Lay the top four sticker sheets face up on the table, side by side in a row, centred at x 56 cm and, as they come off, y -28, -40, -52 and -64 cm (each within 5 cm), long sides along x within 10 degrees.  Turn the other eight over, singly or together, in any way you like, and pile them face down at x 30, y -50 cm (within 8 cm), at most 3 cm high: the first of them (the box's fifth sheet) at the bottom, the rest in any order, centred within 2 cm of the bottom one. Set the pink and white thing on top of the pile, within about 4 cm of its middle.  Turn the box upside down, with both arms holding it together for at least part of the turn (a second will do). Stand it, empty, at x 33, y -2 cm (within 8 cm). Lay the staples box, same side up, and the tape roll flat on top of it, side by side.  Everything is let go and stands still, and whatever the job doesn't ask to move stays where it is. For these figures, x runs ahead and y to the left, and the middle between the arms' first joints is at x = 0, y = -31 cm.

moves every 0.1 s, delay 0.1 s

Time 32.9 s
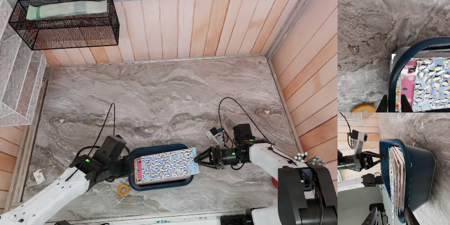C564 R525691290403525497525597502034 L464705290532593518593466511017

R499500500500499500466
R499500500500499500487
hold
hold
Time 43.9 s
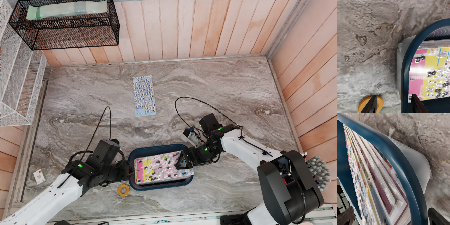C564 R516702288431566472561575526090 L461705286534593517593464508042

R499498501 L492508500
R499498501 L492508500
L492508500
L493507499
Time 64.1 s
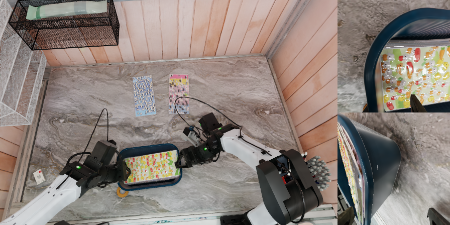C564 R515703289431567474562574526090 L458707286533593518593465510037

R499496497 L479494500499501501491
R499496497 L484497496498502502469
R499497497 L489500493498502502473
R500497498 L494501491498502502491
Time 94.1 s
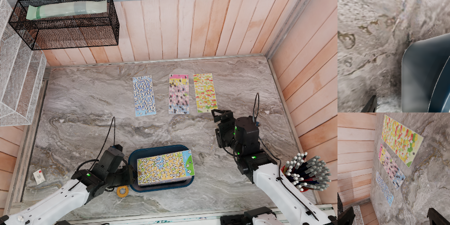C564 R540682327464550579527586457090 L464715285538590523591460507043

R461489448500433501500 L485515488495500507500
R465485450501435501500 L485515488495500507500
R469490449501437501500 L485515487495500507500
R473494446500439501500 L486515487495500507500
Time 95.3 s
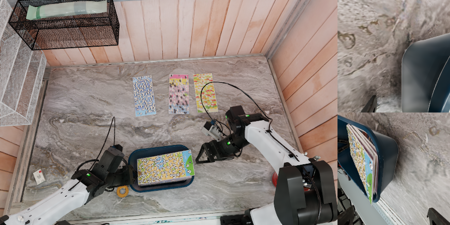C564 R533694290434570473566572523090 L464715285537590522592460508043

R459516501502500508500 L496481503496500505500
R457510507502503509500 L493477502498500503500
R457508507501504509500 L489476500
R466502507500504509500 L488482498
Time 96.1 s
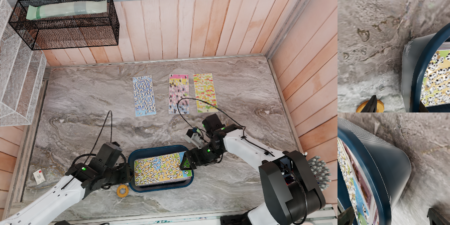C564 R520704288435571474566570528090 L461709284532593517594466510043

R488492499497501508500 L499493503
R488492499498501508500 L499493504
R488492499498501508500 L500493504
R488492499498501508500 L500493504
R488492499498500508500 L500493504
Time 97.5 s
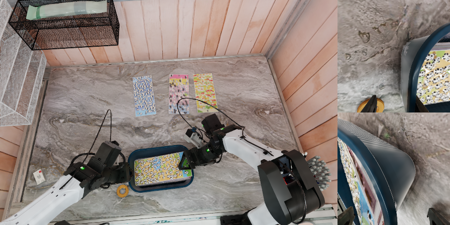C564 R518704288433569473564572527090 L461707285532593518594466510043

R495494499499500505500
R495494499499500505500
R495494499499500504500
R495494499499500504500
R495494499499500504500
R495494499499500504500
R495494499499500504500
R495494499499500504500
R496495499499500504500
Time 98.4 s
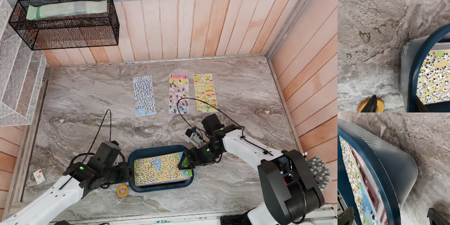C564 R518703288432568473563573526090 L460707285532593518594466509043

R497496500
R498497500
R499498500
hold
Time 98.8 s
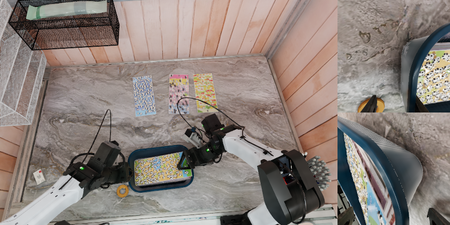C564 R517703288430566473561575526090 L460707285532593518594466509043

hold
R496502499501499498478
R491505497502498496478
R492505498502499496488
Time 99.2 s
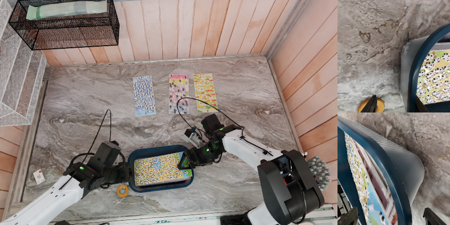C564 R516703287430566472561575526075 L460707285532593518594466509043

R498505501502500496500
R509504504501501496500
R515504503501501496500
R520504503501500497500
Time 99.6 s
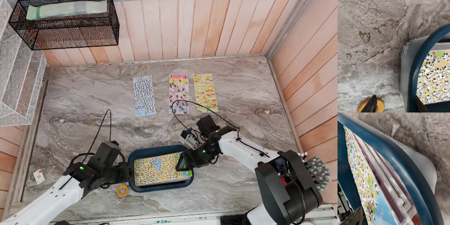C564 R514703286431567471561575527069 L460707285532593518594466509043

R523503502501500497500
R523502500
R523501498500499498500
R523500497499499500500
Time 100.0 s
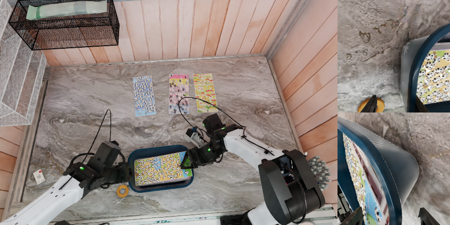C564 R518703288430567473561575526069 L460707285532593518594466509043

R523499497
R522498496499499501500
R521497495499499502500
R515497495
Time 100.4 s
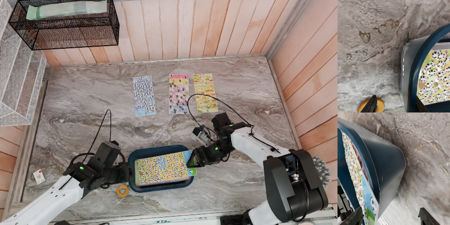C564 R524702289429565474560576525069 L460707285532593518594466509043

R509498494
R507494494499498500514
R508489495499498500514
R505486497497505508500
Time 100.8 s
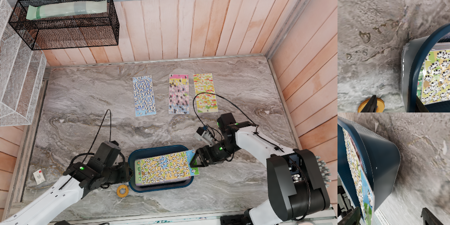C564 R528702289428564473559577524079 L460707285532593518594466509043

R501483500497511517492
R498481501497516524484
R494481500497518528487
R491479504498520530487
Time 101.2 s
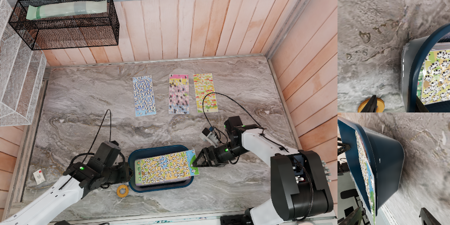C564 R528699288417552479550585513069 L460707285532593518594466509043

R491477508499521531491
R493481510501515523475
R496486512503509515479
R498489513505504508489
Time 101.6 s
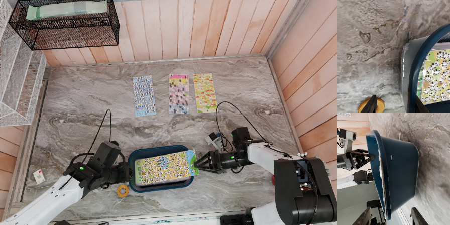C564 R526696287405529493530596500044 L460707285532593518594466509043

R500493507503502504500
R501496503502502502500
R501497502
R501497501
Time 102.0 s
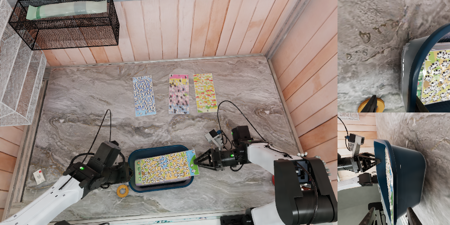C564 R525695289403526496526597502038 L460707285532593518594466509043

R501497501
R501496501
R501496500
R502496500
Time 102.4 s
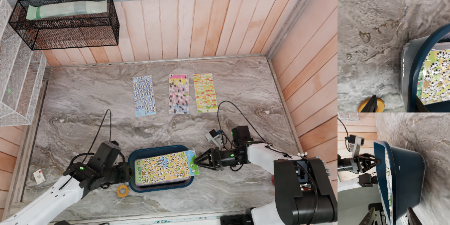C564 R525695289403526496525597501038 L460707285532593518594466509043

R502496500
R502496500
R501496500
R501496500
R501496500
R502496500
R502496500
R501497500
R501498499
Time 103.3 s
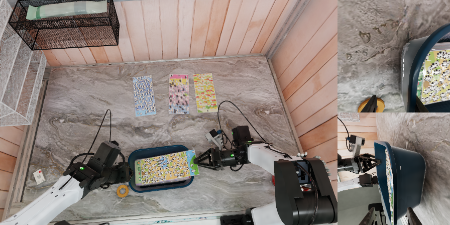C564 R525695289403525496525597502038 L460707285532593518594466509043

R501498499
R501498500
R501497500
R501497500
R501497500
R501497500
R501497500
R501498500
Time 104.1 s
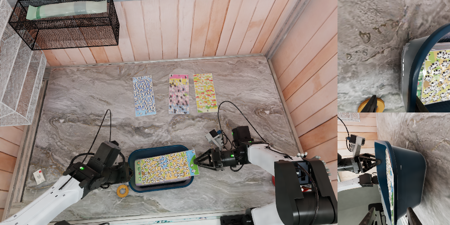C564 R525695289403525497525597502038 L460707285532593518594466509043

hold
hold
hold
R499500498499499500495
R497501495499498500495
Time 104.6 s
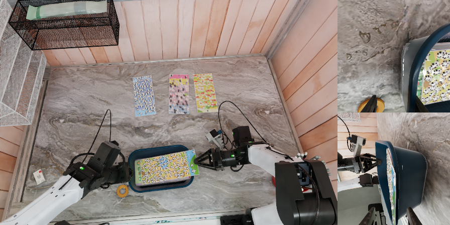C564 R525694289403525497525597502037 L460707285532593518594466509043

R495501493499497500500
R496501493
R496501494
R497501496
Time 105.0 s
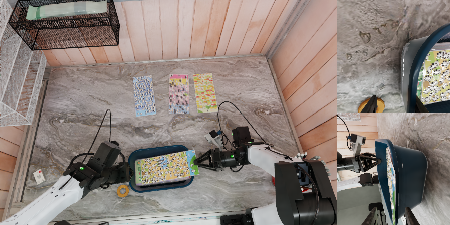C564 R525695288403525496525597502034 L460707285532593518594466509043

R498500497500498500466
R498500498500499500466
R498500498500499500487
R498500498
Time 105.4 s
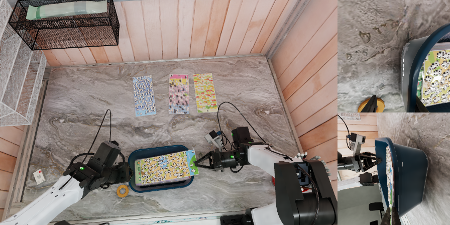C564 R525695288403525496525597502002 L460707285532593518594466509043

R498500498
R498500498
R498500498
R498500498
R498501499
R499501499
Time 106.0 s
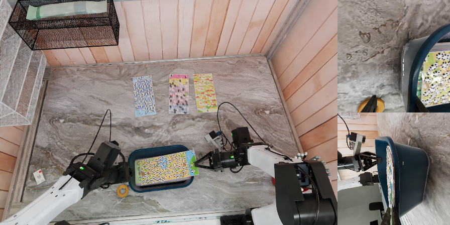C564 R525694288403525496524597502002 L460707285532593518594466509043

hold
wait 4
R500484500501503504498 L495484498
R501466500501507509498 L490468495
R502451502502510513498 L477451498503500500500
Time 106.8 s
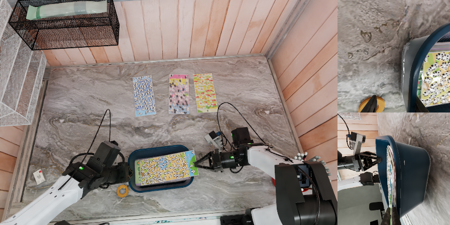C564 R524693287403524496524597502002 L460705285532593518594466510043

R503444505501512515498 L466444499504500501500
R506450511499513515498 L453447500503499502500
R508455515497514514498 L447451499502501503500
R520466537497520509498 L463471494499503503500
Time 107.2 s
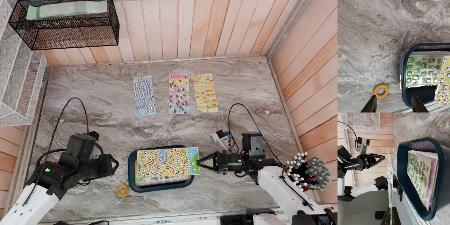C564 R525679286401511509512599502002 L448685290531590530592464512043

R532473556498527505498 L484490488497506503500
R542480573499533501498 L501503485495508501500
R547486580500537498498 L504505489496506500500
R551491585500541496498 L505503493497504499500
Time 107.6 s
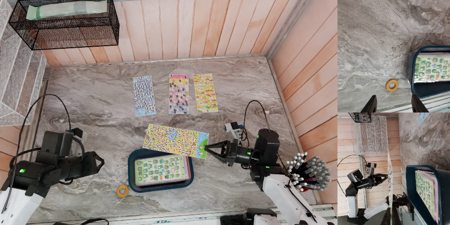C564 R532673299406508532506600494002 L440679290529591531593466512043

R555491588502544494498 L504503495498503499500
R558497586502547493498 L505502495498503499500
R560502583501550493498 L505502496498503499500
R563508578500552493498 L505502496498503499500
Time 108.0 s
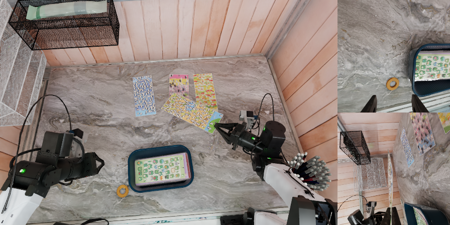C564 R542676322425516564508599485002 L440680289529591530594467512043

R565510575501554493499 L505502496499503499500
R563510571501553493499 L505502497499503499500
R564509567502553493499 L505502497499503499500
R561510559502548494499 L505502497499503499500
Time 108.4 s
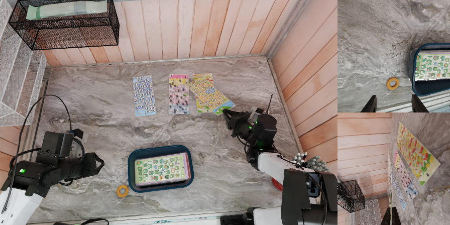C564 R552685340455527585508596474002 L440680289529591529594467511043

R557512551503544494499 L505502497499503499500
R544516538502532495499 L505502497499503499500
R532519527502522496499 L504502497
R522508518504514498499 L503502498
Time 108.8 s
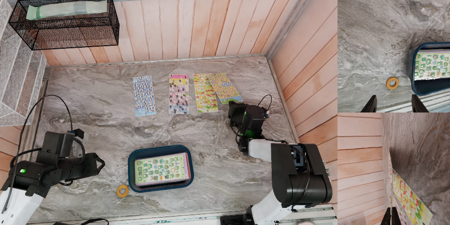C564 R563695357492535593504594465002 L441680288530591529594466510043

R517502511503511498499 L501502498
R514502506502509499521 L501502498
R513505506502508499521 L501502498
R512508506502507499538 L501502498
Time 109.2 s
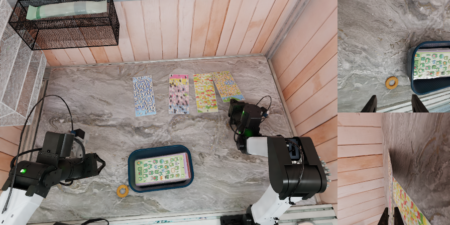C564 R565697360497534594503594466014 L441679288530591529594466509043

R511507506502506498524 L500502499
R511503507504506498535 L500502499
R510500508505506498524 L500502499
R510501508505506498535 L500502499
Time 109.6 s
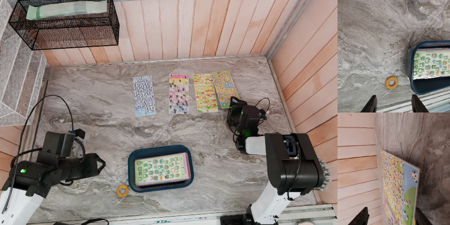C564 R565702359498536593503593464061 L442679288530591529594466509043

R510502508505505498524 L500502499
R510499507505505498512 L500502499
R509499506504505498500 L500502499
R509500492500505499500 L500502499
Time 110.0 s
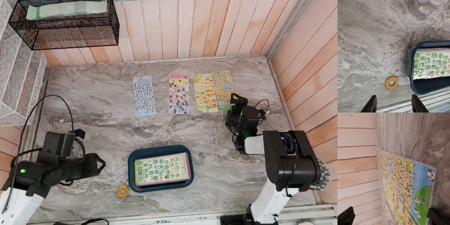C564 R565703360498535594503594465090 L442679288531591529594466509043

R508501478496505499500 L500502499
R507501466492505499500 L500502499
R507502460490505499500 L500502499
R507501474493505499500 L500502499
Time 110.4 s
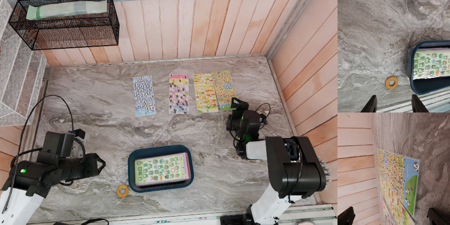C564 R565703353498539592502592461090 L442679288531591529594466509043

R508501488496505498500 L500502499
R508474494499505498500
R508447491500504498500
R502434485499497496493
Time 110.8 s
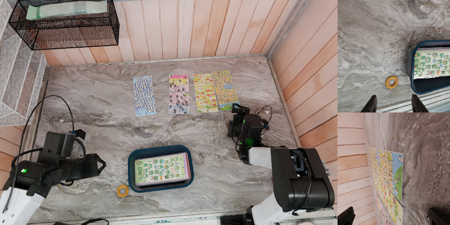C564 R565701347498545589502589455090 L442680288530591528594466509043

R495437482496490493493
R486465475488479490484
R478489467482471486487
R473501463480465485481
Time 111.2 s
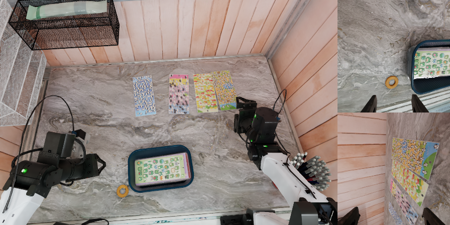C564 R562678341488543589512590458075 L442680288530591528594466509043

R469502461481462484487
R466499461482458483481
R465497459483456483487
R463499455484455483484
